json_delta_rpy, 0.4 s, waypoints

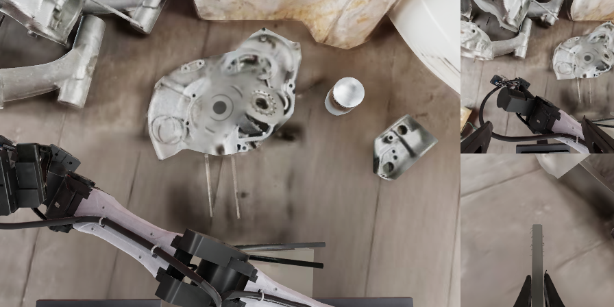R 313 380 53, 39 53 -75, 82 -57 2, 11. L 276 266 413, 46 -3 -89, -1 -100 3, 92. Camera 208 15 876, 15 -2 -99, 0 -100 2

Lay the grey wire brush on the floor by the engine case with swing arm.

{"right": {"position": {"x": -8.9, "y": -0.7, "z": -35.2}, "rotation": {"roll": -1.1, "pitch": 2.0, "yaw": 2.0}, "grip": 0.01}, "left": {"position": {"x": 0.1, "y": 0.0, "z": 0.1}}}
